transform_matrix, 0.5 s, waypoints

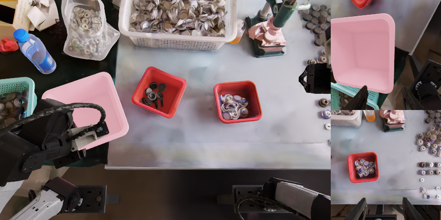R 276 -352 310, 44 0 -90, 1 -100 0, 52. L 146 244 208, 30 -11 -95, -90 -35 -25, 51. Camera -2 9 863, 34 0 -94, 0 -100 -1
right matrix: 0.899 0.008 0.438 0.276 0.006 -1.000 0.005 -0.352 0.438 -0.002 -0.899 0.310; gripper: 0.052
left matrix: 0.303 -0.903 0.304 0.146 -0.931 -0.349 -0.107 0.244 0.202 -0.251 -0.947 0.208; gripper: 0.051

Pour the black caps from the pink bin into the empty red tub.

right matrix: 0.899 0.007 0.437 0.276 0.006 -1.000 0.003 -0.352 0.437 0.000 -0.899 0.310
left matrix: 0.308 -0.904 0.295 0.143 -0.932 -0.350 -0.099 0.245 0.193 -0.244 -0.950 0.209; gripper: 0.052
